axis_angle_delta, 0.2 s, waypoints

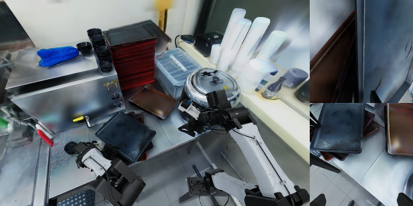R 219 -80 293, 32 62 -72, 89 -46 -1, 86. L 163 274 66, 55 -34 -76, 64 -41 64, 22. Camera -122 64 829, 65 -1 -76, 1 -100 2

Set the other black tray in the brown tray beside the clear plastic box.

right position: 0.0 0.0 0.0; rotation: 0.30 0.76 -0.58 0.5; gripper: 8.7
left position: 0.5 0.2 0.0; rotation: 0.09 -0.93 0.34 1.3; gripper: 1.8
